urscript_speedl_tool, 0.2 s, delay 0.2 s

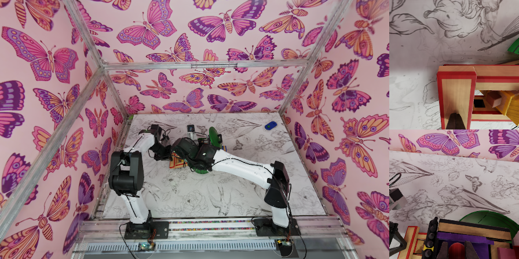R -18 655 438, -6 55 83, 99 -3 10, 17. L -144 826 443, 42 91 -1, 91 -42 1, 0. Camera 888, -1 78 62, 100 1 0

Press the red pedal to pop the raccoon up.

speedl(in_tool([-0.020, 0.001, 0.013, -0.01, 0.03, 0.02]), a=5) # right
rq_move(217) # right
speedl(in_tool([0.000, 0.000, 0.000, 0.00, 0.00, 0.00]), a=5) # left
rq_move(255) # left
